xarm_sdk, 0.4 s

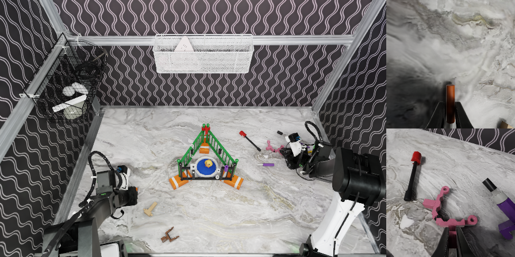R 450 -338 25, 75 43 -50, 50 -86 2, 9. L 251 300 17, 51 -23 -83, 0 -96 26, 16. Camera -125 56 891, 63 1 -78, 0 -100 -1
right.set_servo_cartesian([450.4, -338.2, 25.3, 178.0, -60.2, 31.9])
right.set_gripper_position(87)
left.set_servo_cartesian([251.1, 299.7, 16.6, 162.5, -29.3, 8.6])
left.set_gripper_position(145)

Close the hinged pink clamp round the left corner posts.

right.set_gripper_position(0)
left.set_servo_cartesian([229.9, 298.7, 18.3, 162.1, -25.3, 8.3])
left.set_gripper_position(148)
